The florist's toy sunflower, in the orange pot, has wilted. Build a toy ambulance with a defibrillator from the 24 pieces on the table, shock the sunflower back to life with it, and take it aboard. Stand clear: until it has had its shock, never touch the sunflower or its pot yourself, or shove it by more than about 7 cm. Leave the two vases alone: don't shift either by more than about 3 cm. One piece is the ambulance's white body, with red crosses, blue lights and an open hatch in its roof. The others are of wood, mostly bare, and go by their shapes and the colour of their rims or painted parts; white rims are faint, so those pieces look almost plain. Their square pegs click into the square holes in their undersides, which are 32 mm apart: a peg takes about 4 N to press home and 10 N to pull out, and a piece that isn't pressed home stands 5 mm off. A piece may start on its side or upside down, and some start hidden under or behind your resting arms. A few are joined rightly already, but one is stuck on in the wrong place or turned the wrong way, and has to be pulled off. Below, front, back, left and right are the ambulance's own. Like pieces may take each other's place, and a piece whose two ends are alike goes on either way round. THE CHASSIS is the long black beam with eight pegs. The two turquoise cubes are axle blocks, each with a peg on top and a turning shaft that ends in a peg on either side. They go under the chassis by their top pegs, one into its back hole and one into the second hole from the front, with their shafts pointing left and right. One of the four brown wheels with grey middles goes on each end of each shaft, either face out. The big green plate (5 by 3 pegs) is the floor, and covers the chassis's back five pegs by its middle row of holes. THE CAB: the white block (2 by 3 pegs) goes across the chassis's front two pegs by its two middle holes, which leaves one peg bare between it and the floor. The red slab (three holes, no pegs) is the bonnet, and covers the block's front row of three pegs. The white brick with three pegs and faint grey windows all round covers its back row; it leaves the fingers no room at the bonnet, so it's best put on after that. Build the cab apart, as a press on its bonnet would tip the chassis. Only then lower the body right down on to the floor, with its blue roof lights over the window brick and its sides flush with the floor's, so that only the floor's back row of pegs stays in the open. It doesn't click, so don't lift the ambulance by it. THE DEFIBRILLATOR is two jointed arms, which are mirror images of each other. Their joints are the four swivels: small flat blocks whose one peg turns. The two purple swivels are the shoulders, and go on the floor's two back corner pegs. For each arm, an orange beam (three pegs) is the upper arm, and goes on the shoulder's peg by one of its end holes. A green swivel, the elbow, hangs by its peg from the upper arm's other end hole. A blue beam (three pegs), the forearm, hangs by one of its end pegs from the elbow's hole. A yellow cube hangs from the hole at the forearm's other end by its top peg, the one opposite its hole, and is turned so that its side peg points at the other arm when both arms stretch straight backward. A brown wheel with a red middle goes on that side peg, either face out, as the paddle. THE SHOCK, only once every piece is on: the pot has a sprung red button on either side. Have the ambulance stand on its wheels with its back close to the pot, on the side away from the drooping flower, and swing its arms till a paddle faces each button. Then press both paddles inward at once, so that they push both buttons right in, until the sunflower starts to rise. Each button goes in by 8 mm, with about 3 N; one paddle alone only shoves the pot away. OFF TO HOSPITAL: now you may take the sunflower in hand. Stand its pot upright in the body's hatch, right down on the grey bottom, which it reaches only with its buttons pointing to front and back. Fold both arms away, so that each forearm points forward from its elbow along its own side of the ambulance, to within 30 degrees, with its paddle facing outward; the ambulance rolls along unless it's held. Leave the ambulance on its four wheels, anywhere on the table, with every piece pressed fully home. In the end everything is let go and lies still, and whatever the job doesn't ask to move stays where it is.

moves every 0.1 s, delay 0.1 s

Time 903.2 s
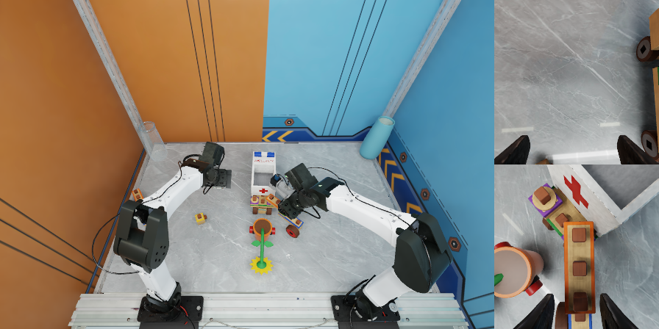C550 R532690360469589532568497573045 L470687389504586550600500492085

R496482505503500504500
R496482506503500504500
R496482507503500504500
R496481507503500505500
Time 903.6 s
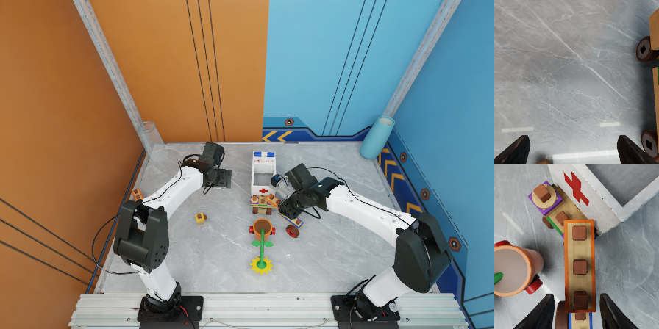C550 R533690360469590532568498573045 L470687389504586550600500492085

R496481507503500505500
R495481507504500505500
R494481507504500505500
R494481507504500505500
R495481507503500505500
R495481507504500505500
R495481507504500505500
R495481507504500505500
R495481508504500505500
R495481508504500505500
R494482507503500505500
R495484506503499504500
